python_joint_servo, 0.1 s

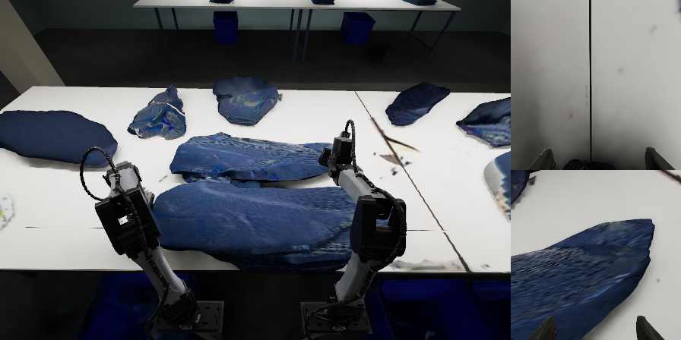R joints -4 106 78 -4 8 14, 541 -289 201, 84 -19 -51, -30 -95 -13, 62. L joints 32 115 90 -64 -5 -59, 316 448 84, -3 9 -100, 100 3 -2, 69. Camera -118 34 850, 66 -1 -75, 1 -100 1
right.servo_j([-0.071, 1.850, 1.369, -0.064, 0.135, 0.237])
right.gripper.move(0.062)
left.servo_j([0.564, 2.002, 1.577, -1.123, -0.083, -1.031])
left.gripper.move(0.069)

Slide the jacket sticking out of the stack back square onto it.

left.servo_j([0.529, 1.972, 1.545, -1.140, -0.031, -1.075])
left.gripper.move(0.068)
